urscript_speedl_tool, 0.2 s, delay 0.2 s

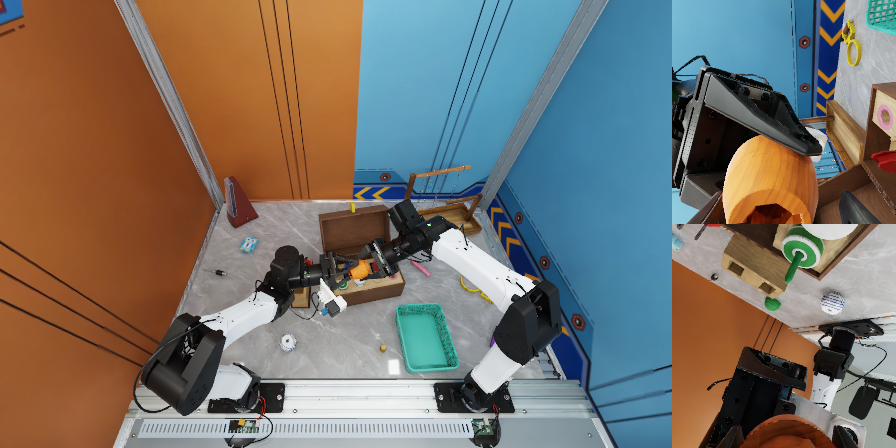R 59 651 392, -80 58 -14, 43 40 -81, 51. L 41 649 393, 98 7 20, -9 99 8, 64. Camera 879, -1 76 65, 100 1 0

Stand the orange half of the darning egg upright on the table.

speedl(in_tool([0.000, 0.019, 0.045, -0.11, 0.30, -0.88]), a=5) # right
rq_move(227) # right
speedl(in_tool([-0.035, 0.022, -0.141, -0.09, -0.18, -0.30]), a=5) # left
rq_move(80) # left
